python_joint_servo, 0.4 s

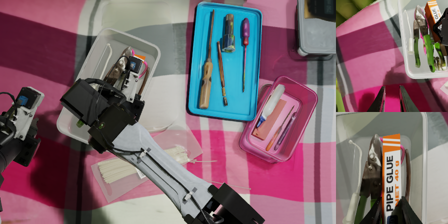R joints 51 135 112 -49 25 67, 389 134 52, 51 -4 -86, -32 -94 -14, 30. L joints 24 73 58 -44 18 49, 311 311 161, 57 -9 -82, -44 -87 -21, 23. Camera 227 27 861, 15 0 -99, 2 -100 0
right.servo_j([0.888, 2.351, 1.963, -0.857, 0.433, 1.173])
right.gripper.move(0.030)
left.servo_j([0.418, 1.282, 1.017, -0.769, 0.313, 0.860])
left.gripper.move(0.023)

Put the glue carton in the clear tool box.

right.servo_j([0.878, 2.380, 2.241, -1.103, 0.419, 1.168])
right.gripper.move(0.038)
left.gripper.move(0.022)
